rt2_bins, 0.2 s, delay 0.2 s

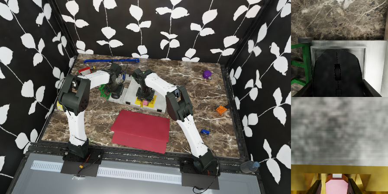R 363 10 22, 0 1 -100, -18 -98 -1, 38. L 408 200 28, 24 -3 -97, -17 -99 -1, 61. Camera -175 -28 909, 54 4 -84, 9 -100 2

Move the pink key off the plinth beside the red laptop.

0 128 128 127 128 128 128 156 128 128 128 128 128 128 108
